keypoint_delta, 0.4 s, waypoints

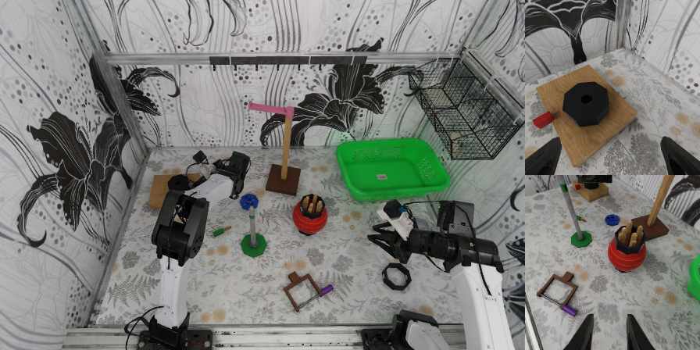R 292 679 355, -65 57 50, 61 1 79, 32. L -218 795 638, -72 45 54, 59 -3 81, 91. Camera 919, 0 78 63, 100 0 0

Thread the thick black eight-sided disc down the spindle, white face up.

R500501500499499499499499499 L473518507472496489490490467
